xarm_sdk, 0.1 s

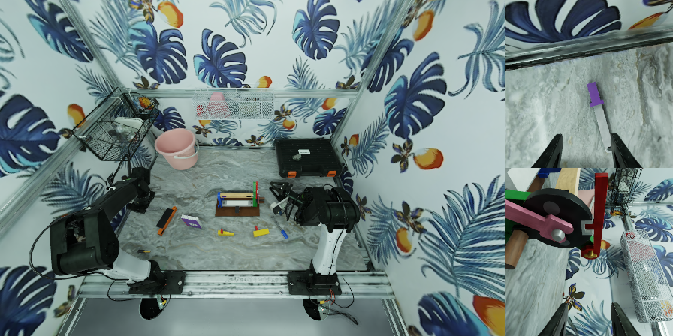R 385 -162 115, 54 84 1, 1 -1 100, 42. L 292 454 87, 9 48 -87, 99 -16 2, 46. Camera -56 -61 808, 63 0 -78, 0 -100 0
right.set_servo_cartesian([384.9, -162.3, 115.3, 89.7, -0.6, 147.6])
right.set_gripper_position(384)
left.set_servo_cartesian([292.1, 453.8, 87.1, 178.8, -29.1, 81.6])
left.set_gripper_position(421)

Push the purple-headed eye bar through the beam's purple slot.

right.set_gripper_position(393)
left.set_servo_cartesian([284.5, 468.3, 80.3, 180.6, -29.5, 87.6])
left.set_gripper_position(425)
